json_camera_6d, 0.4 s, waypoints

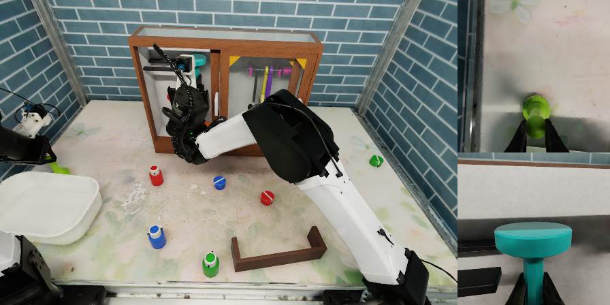R -90 -204 643, 13 -82 56, 99 11 -7, 18. L -481 15 623, -2 30 95, 100 2 2, 21. Camera 522, 3 -74 -68
{"right": {"position": [-0.090, -0.204, 0.643], "rotation": [0.007, -0.560, -0.829, 0.991, 0.113, -0.069], "gripper": 0.018}, "left": {"position": [-0.481, 0.015, 0.623], "rotation": [0.012, -0.955, 0.297, 1.000, 0.018, 0.017], "gripper": 0.021}}

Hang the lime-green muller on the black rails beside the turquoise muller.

{"right": {"position": [-0.110, -0.203, 0.644], "rotation": [0.014, -0.557, -0.830, 0.998, 0.061, -0.024], "gripper": 0.000}, "left": {"position": [-0.481, 0.015, 0.623], "rotation": [0.012, -0.955, 0.297, 1.000, 0.018, 0.017], "gripper": 0.000}}
